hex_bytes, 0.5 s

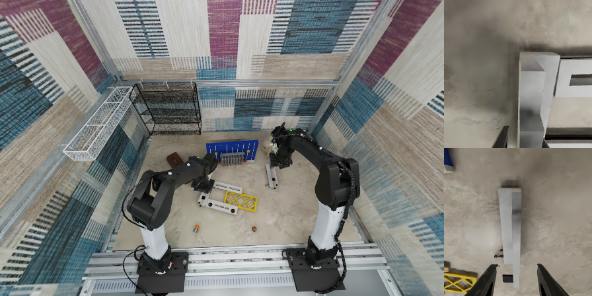R 277 704 442, -1 100 2, 100 1 -3, 43. L -103 770 340, -2 100 -2, 96 1 -28, 25. Camera 799, -1 77 63, 100 1 0

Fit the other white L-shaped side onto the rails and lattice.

7F47D28FB8097F47E98948008088007FB7F1800BB5
